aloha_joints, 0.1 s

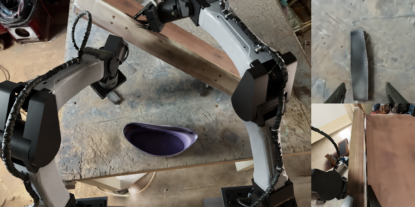R joints 20 134 132 -38 -51 -13, 504 48 242, 18 89 -41, 89 -33 -31, 18. L joints -23 115 82 -46 -18 -61, 403 168 45, 29 20 -94, 64 -77 3, 62. Camera 5 7 705, 43 0 -90, -7 -100 -3
[-0.395, 1.999, 1.433, -0.807, -0.306, -1.058, 0.66, 0.353, 2.335, 2.298, -0.667, -0.882, -0.230, 0.20]

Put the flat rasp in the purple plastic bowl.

[-0.385, 2.024, 1.455, -0.833, -0.337, -1.069, 0.66, 0.357, 2.301, 2.282, -0.559, -0.888, -0.227, 0.00]
